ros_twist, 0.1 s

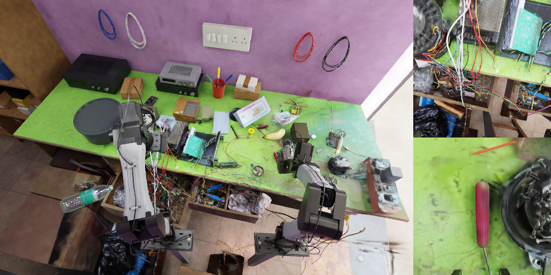R 340 -271 57, 54 8 -84, 15 -99 0, 30. L 274 278 302, 45 -1 -89, 2 -100 2, 92. Camera -157 48 983, 56 4 -82, 4 -100 -2

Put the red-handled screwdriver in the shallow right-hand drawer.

right_twist: {linear: {x: 0.000, y: 0.000, z: 0.000}, angular: {x: 0.00, y: 0.00, z: 0.00}}
right_gripper: {position: 0.029}
left_twist: {linear: {x: 0.000, y: 0.000, z: 0.000}, angular: {x: 0.00, y: 0.00, z: 0.00}}
left_gripper: {position: 0.092}
